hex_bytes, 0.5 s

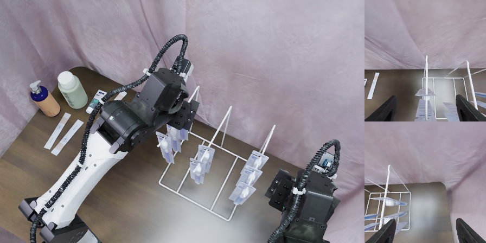R 255 695 180, 37 68 63, 87 -1 -50, 77. L -6 701 387, 36 69 62, 88 -3 -48, 78. Camera 1063, 0 91 43, 100 0 0

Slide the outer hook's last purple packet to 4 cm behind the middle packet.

7FA7FD8047FF7F67FE2CC7575CD6B283A8B380C2B1
